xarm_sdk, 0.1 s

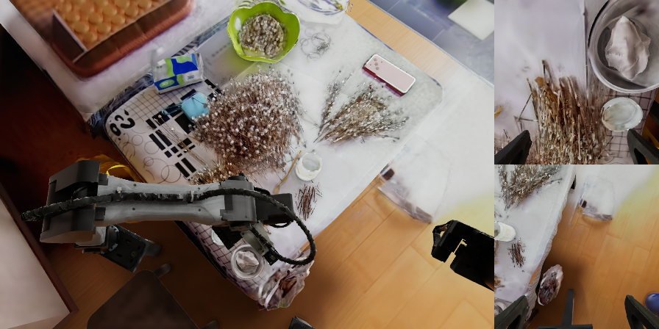R 280 -361 311, 47 -2 -88, -3 -100 1, 93. L 186 -4 68, 2 -3 -100, -90 44 -3, 93. Camera 95 -54 786, 31 15 -94, 43 -90 0
right.set_servo_cartesian([279.8, -361.2, 310.6, 179.5, -28.1, -1.4])
right.set_gripper_position(850)
left.set_servo_cartesian([185.9, -3.8, 67.7, -178.0, -0.9, -116.3])
left.set_gripper_position(847)

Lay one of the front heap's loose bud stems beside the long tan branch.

right.set_servo_cartesian([279.7, -361.2, 310.6, 179.5, -28.1, -1.4])
left.set_servo_cartesian([194.6, -1.7, 69.6, -176.6, -1.7, -116.7])
left.set_gripper_position(850)
